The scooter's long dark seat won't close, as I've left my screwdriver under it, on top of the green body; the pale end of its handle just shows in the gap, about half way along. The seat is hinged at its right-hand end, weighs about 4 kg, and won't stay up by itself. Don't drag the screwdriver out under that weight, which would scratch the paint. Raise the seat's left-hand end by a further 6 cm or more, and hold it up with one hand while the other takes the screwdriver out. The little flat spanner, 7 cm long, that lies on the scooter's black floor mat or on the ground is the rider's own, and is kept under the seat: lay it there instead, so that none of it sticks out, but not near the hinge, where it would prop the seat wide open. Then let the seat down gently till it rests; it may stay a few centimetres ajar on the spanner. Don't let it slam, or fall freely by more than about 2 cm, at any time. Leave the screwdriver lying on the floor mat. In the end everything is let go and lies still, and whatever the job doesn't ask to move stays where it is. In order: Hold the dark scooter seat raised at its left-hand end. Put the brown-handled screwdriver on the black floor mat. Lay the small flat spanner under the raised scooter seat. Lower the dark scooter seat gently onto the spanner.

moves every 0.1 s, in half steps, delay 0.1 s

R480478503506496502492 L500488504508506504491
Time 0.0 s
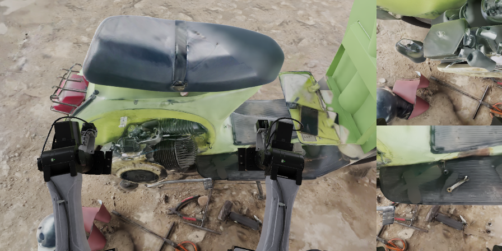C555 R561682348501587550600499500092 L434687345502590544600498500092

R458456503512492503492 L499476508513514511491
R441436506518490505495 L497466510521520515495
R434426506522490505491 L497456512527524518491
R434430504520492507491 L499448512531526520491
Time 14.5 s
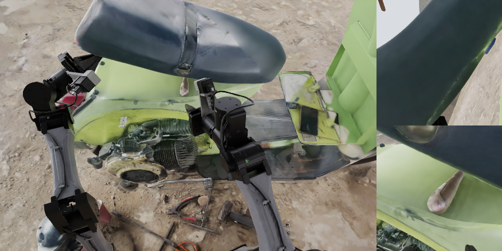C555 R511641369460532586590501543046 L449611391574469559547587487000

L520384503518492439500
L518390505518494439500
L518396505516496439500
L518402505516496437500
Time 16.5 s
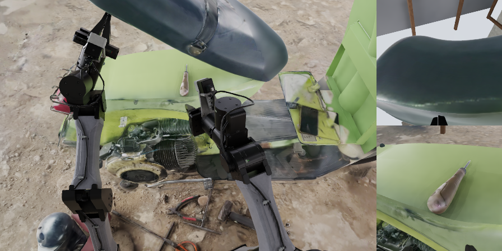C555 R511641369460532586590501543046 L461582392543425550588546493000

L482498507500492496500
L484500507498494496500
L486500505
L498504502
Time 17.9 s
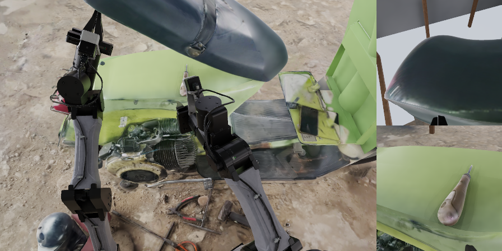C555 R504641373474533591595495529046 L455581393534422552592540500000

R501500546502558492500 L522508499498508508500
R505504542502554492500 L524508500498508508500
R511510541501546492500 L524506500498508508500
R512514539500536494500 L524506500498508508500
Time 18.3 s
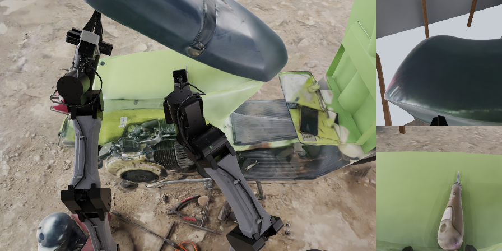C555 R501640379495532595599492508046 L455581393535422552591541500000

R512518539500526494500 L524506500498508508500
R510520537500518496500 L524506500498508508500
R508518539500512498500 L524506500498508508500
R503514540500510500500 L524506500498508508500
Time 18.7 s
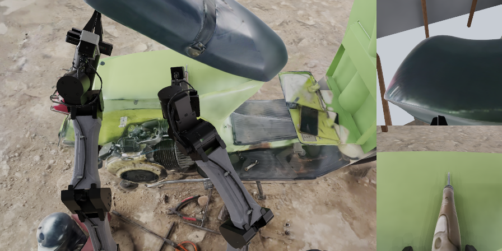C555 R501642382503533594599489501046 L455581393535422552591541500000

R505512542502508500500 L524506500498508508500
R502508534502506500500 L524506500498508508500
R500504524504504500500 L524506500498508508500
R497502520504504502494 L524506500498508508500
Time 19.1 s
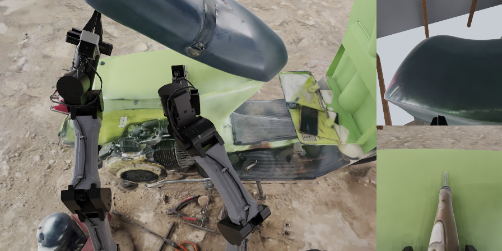C555 R503644385505533594599489499046 L455581393535422552591541500000

R497502520504504502494 L524506500498508508500
R497504520502504500488 L524506500498508508500
R497504520502504500488 L524506500498508508500
R497504518502504500488 L524506500498508508500
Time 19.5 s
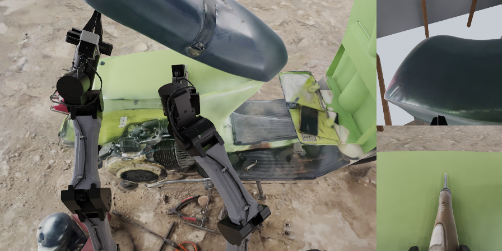C555 R502644386505533594599489498030 L455581393535422552591541500000

R497502514502502500488 L524506500498508508500
R502496506502502500488 L524506500498508508500
R502496502502502500494 L524506500498508508500
R504496500502502500494 L524506500498508508500
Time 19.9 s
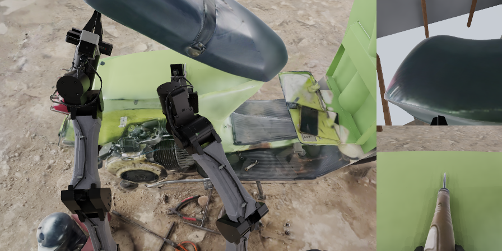C555 R502645388506532594599489498027 L455581393535422552591541500000

R502490498502500498494 L524506500498508508500
R502482494502500494504 L524506500498508508500
R501476492502498492500 L524506500498508508500
R503474488503498488500 L524506500498508508500
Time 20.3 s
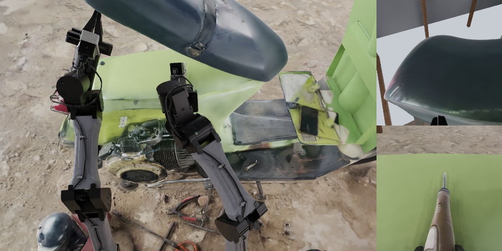C555 R501642389505530595599489498027 L455581393535422552591541500000

R503488486499498488500 L524506500498508508500
R501500488497498488500 L524506500498508506500
R501510490495500490500 L524506500498508506500
R499512492495500492500 L524506500498508506500
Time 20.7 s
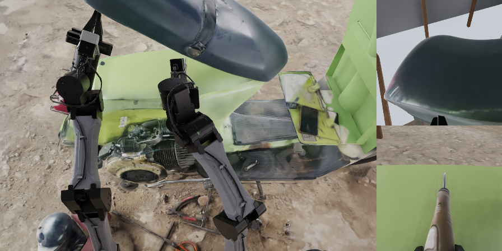C555 R502639388506528596599487497027 L455581393535422552591541500000

R499512490494500494500 L524506500498508508500
R499510490494498494500 L524506500498506508500
R499506490496498494500 L524506500498508508500
R499504492 L524506500498508506500
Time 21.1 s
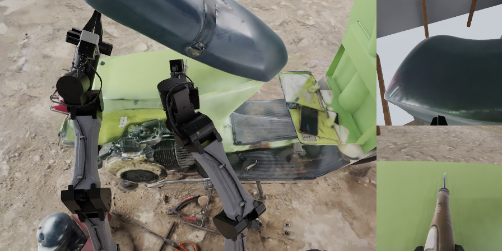C555 R503640388507530595599485497027 L455581393535422552591541500000

R496500494 L524506500498508506500
R496500494 L524506500498508508500
R498500494 L524506500498508506500
R500498496 L524506500498508506500
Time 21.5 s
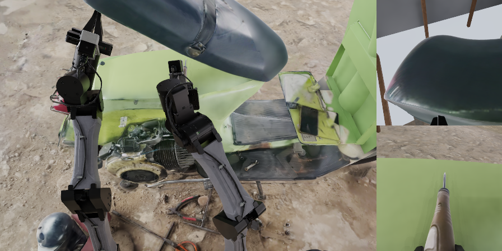C555 R502641388507530595599484498027 L455581393535422552591541500000

R502498496 L524506500498508506500
R502494496 L524506500498508508500
R502494496 L524506500498506508500
R502494496 L524506500498508506500
R502494496 L524506500498508506500
R502494474502500504500 L524506500498508506500
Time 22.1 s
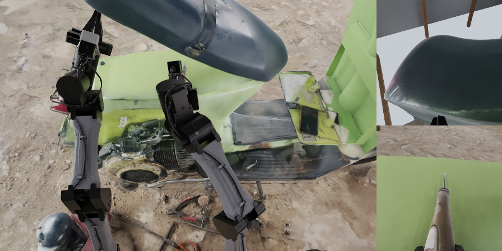C555 R502642388507531595599483498027 L455581393535422552591541500000

R501492452506502506500 L522506499498508508500
R505486426511502511500 L524506500498506508500
R509474414519504517500 L524506500498506506500
R512470433521506519500 L524506500498508506500
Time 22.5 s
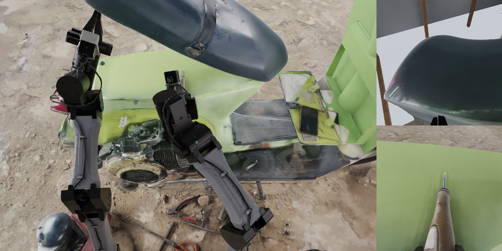C555 R501645377506532595598480501027 L455581393535422552591541500000

R524466441523508521500 L524506500498508506500
R533472446523508519500 L524506500498508506500
R542480439521506515500 L524506500498508506500
R531476456519504515500 L524506500498508506500
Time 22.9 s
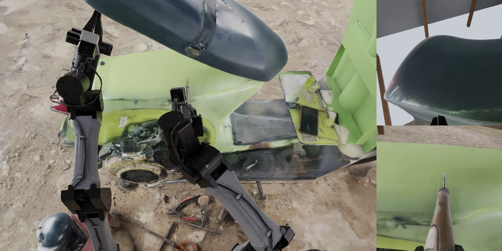C555 R506644365505526597599483499027 L455581393535422552591541500000

R535470456521506515500 L524506500498508506500
R537476452519506513500 L524506500498506506500
R542490443517504509500 L524506500498506506500
R533484458513504509500 L524506500498508506500
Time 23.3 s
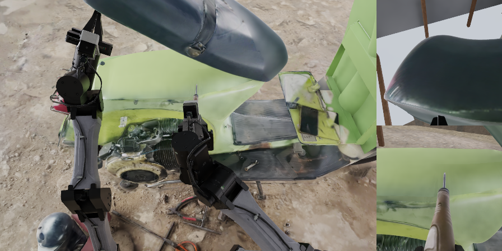C555 R512643355505518598599488497027 L455581393535422552591541500000

R543482459515508509500 L524506500498508508500
R545490459513510509500 L524506500498508508500
R551508451512510505500 L524506500498508506500
R540500466510510507500 L524506500498508506500
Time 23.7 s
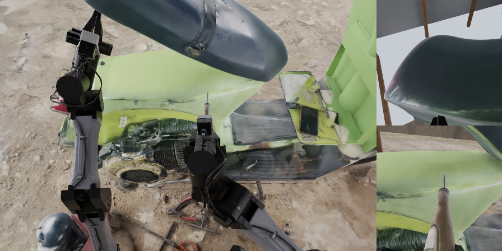C555 R520643347507513599599490494027 L455581393535422552591541500000

R548504473510514507500 L524506500498508506500
R553516479508518506500 L524506500498508506500
R560534476504522504500 L524506500498508506500
R543520483504516504500 L524506500498508506500
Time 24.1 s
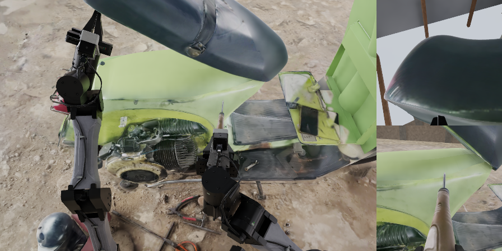C555 R529646341514509599599492487027 L455581393535422552591541500000

R547524493502520506500 L524506500498506506500
R548540503499522508500 L524506500498506506500
R558558508498526508500 L524506500498508506500
R546542509499522508500 L524506500498508508500
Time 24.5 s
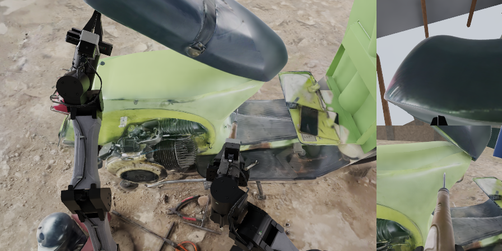C555 R538652339524510597597493477027 L455581393535422552591541500000

R543542513499520510500 L524506500498508508500
R543546519499520510500 L524506500498508506500
R551562523497524510500 L524506500498508506500
R529548522497514510500 L524506500498508506500
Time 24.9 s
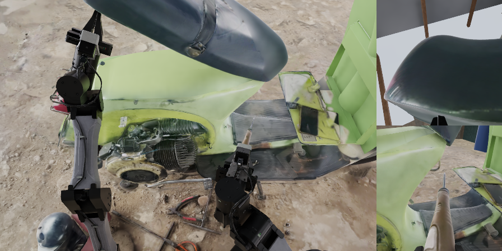C555 R548660340539511592592492462027 L455581393535422552591541500000

R522546527499510512500 L524506500498508506500
R526550532501510514500 L524506500498506506500
R536566536499514514500 L524506500498506506500
R520546529501506514500 L524506500498508506500
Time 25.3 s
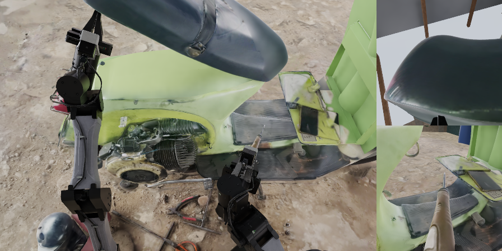C555 R555670342548515586587492452027 L455581393535422552591541500000

R516542533501504514500 L524508500498508508500
R522546535503506516500 L524506500498508508500
R534562540501512514500 L524506500498508506500
R520548535501508512500 L524506500498508506500
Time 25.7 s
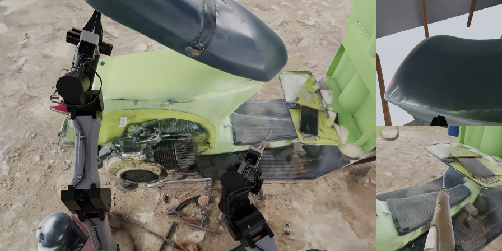C555 R561679344555519581583493445027 L455581393535422552591541500000

R518544537503506514500 L524506500498508506500
R523546542505508514500 L524506500498508506500
R535568546501512514500 L524506500498506506500
R521554541501506512500 L524506500498506506500
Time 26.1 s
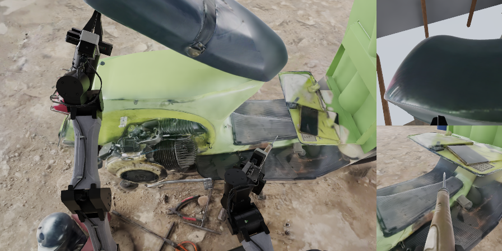C555 R566687347561522576579494438027 L455581393535422552591541500000

R519548541503504512500 L524506500498508506500
R523548544507506514500 L524508500498508508500
R535560544507510514500 L524506500498508508500
R524546540505506512500 L524506500498508506500
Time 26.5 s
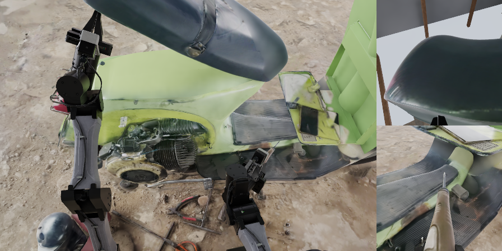C555 R571698351566526571575493434027 L455581393535422552591541500000

R524546540507504512500 L524506500498508506500
R527544542509506513500 L524506500498508506500
R539562545507510512500 L524506500498508506500
R528550540505506512500 L524506500498508506500
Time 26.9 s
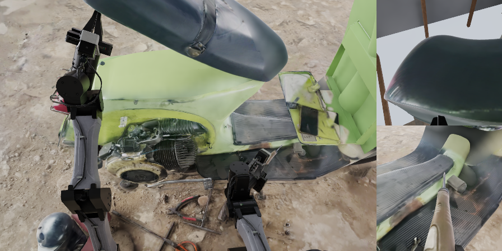C555 R576707355569530566571492430027 L455581393535422552591541500000

R528548540509504513500 L524506500498506506500
R531546542511504513500 L524506500498508506500
R541564545507506512500 L524506500498508506500
R530548536507502510500 L524506500498508506500
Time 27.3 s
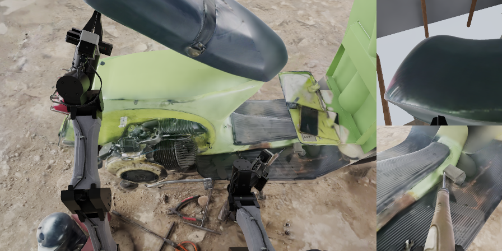C555 R582717358571534561567492426027 L455581393535422552591541500000

R530544536509500511500 L524506500498506506500
R532540538511498511500 L524506500498508506500
R540554541509500511500 L524506500498508506500
R534554536505498510500 L524506500498508506500
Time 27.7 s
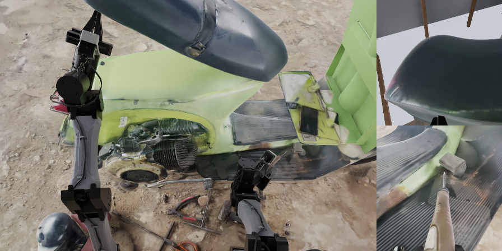C555 R587725362572537559565494424027 L455581393535422552591541500000

R520544531509496509500 L524506500498508506500
R512530527512496507500 L524506500498508506500
R509528523512496505500 L524506500498508506500
R509524521510496505500 L524506500498508506500
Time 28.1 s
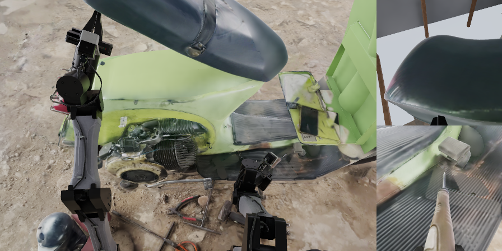C555 R589732364571538559566495425027 L455581393535422552591541500000

R509522517508496504500 L524506500498506506500
R507520514508496502500 L524506500498506506500
R507522512506498502500 L524506500498508506500
R505520512506498502500 L524506500498508508500
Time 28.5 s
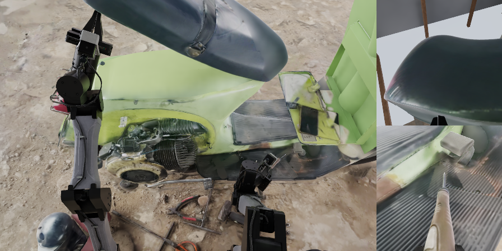C555 R589735365571537560566497425027 L455581393535422552591541500000

R505518512504498502500 L524506500498508508500
R505518510506498502500 L524506500498508506500
R505518508 L524506500498508506500
R506518506 L524506500498508506500
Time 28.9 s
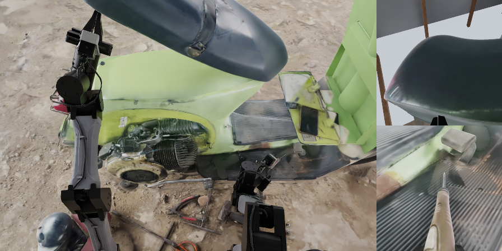C555 R589736365571537560566497425027 L455581393535422552591541500000

R505512508 L524506500498508506500
R505508508502498504523 L524506500498508506500
R505510508502498504523 L524506500498508506500
R505512508502498504514 L524506500498506506500
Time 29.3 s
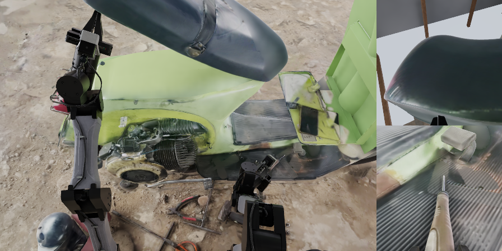C555 R589736365571536561566498425049 L455581393535422552591541500000

R503512508 L524506500498506506500
R502508506 L524506500498508506500
R500500506 L524506500498508508500
R500498504 L524506500498508508500
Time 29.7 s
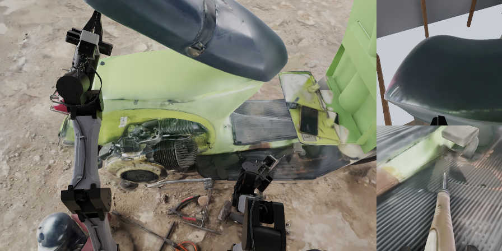C555 R590738366570537561566499425049 L455581393535422552591541500000

L524506500498508506500
L524506500498508506500
L524506500498508506500
L524506500498508506500
L524506500498508506500
L524506500498508506500
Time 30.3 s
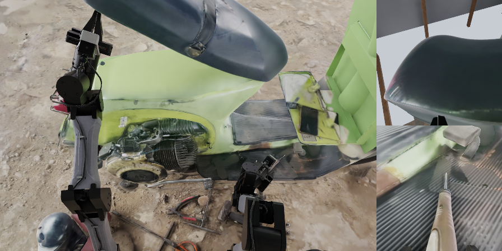C555 R590738366569537562567499425049 L455581393535422552591541500000

L524506500498506506500
L524506500498506506500
L524506500498508506500
L524506500498508508500
L524506500498508508500
L524506500498508506500
L524506500498508506500
L524506500498508506500
R491476489 L524506500498508506500
R481450481 L524506500498508506500
R458428469491504509500 L524506500498508506500
R438416462483508519500 L524506500498508506500
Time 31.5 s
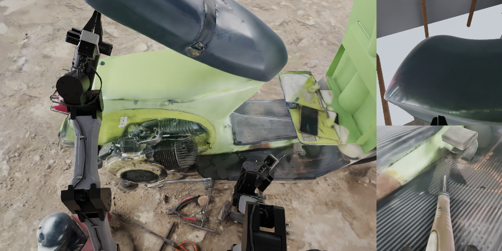C555 R588732365569537562566502425049 L455581393535422552591541500000

R424440459470512526495 L524506500498506506500
R427484445456516531495 L524506500498506506500
R454530437452516523493 L524506500498508506500
R460548433451518521492 L524506500498508508500
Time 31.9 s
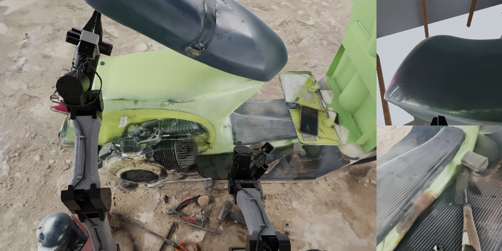C555 R576716367563548561565510425042 L455581393535422552591541500000

R462550441455518517494 L524506500498508508500
R457536455461514516500 L524506500498508506500
R464530462467512512500 L524506500498508506500
R474530462471512508500 L524506500498508506500
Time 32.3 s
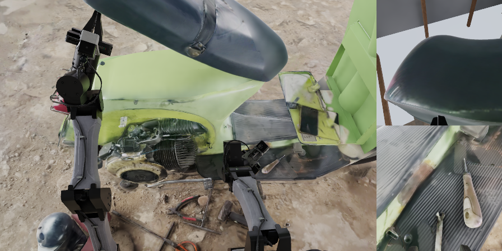C555 R569720364560563550560506420037 L455581393535422552591541500000

R478530469474508506500 L524506500498508506500
R478528471478506505500 L524506500498508506500
R478522475480504505500 L524506500498508506500
R477520477482502505500 L524506500498508506500
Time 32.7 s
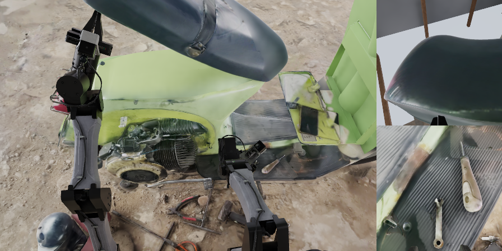C555 R567722364559568543555504417037 L455581393535422552591541500000

R477520479482502505500 L524506500498506506500
R477520479482500505500 L524506500498506506500
R481518477482498503500 L524506500498508506500
R485514477484498501500 L524506500498508508500
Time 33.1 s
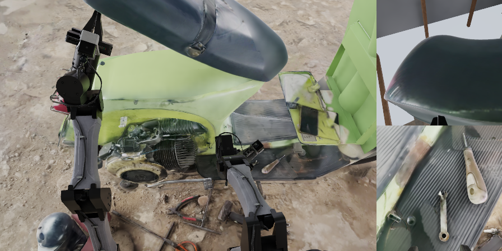C555 R564723365558571541554505416037 L454581393535422552591541500000

R490512475484498499500 L524506500498508508500
R491510477486496497500 L524506500498508506500
R491510477486496497500 L524506500498508506500
R491510477486496497500 L524506500498508506500
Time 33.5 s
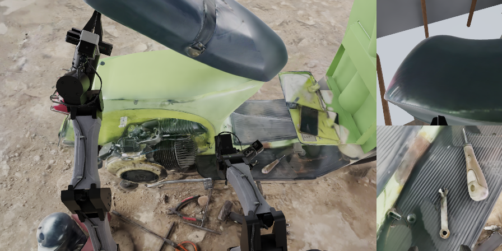C555 R564724364557572540553504416037 L454581393535422552591541500000

R493510480488496497500 L524506500498508506500
R499508484490498497500 L524506500498508506500
R501504488494500498500 L524506500498508506500
R502502492 L524506500498508506500
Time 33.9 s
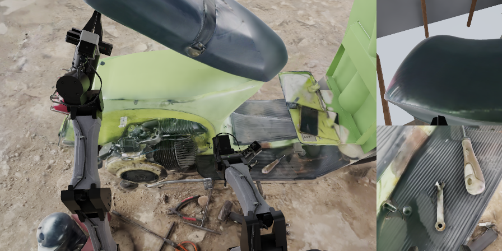C555 R563725362557573537555499416037 L454581393535422552591541500000

R502502496 L524506500498506506500
L524506500498506506500
L524506500498508506500
L524506500498508508500
R513514509502500496500 L524506500498508508500
R527528520504500492500 L524506500498508506500
R538542526507500490495 L524506500498508506500
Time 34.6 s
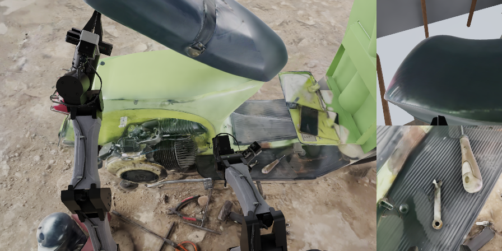C555 R563726362557573537555499417037 L454581393535422552591541500000

R548546535509500487495 L524506500498508506500
R550540541511500487495 L524506500498508506500
R547532547515498485500 L524506500498508506500
R540522541515500487500 L524506500498508506500
